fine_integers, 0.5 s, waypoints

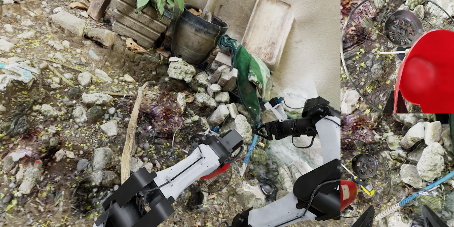R 302 -485 244, 49 9 -87, 18 -98 1, 70. L 267 -218 135, 41 -34 -85, -60 -80 3, 4. Camera 2 198 725, 56 -44 -70, -27 -90 34
30172,-48532,24386,-29807,-2764,-8020,7020,26728,-21839,13494,26994,-8877,7658,444

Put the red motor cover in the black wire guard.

30162,-48526,24369,-29805,-2770,-8019,7047,26297,-21079,11045,27417,-8815,6817,0
